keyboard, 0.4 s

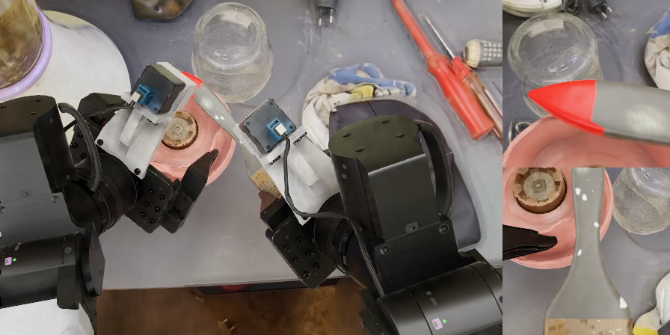R 32 640 112, -42 79 45, 74 1 67, 40. L -75 682 169, 47 65 60, 79 0 -61, 83. Camera 824, 0 98 20, 100 0 0

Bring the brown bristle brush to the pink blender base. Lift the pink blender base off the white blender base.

R> f41 s15 i1 e14 j1 x13 L> a9 f23 s24 q6 x12
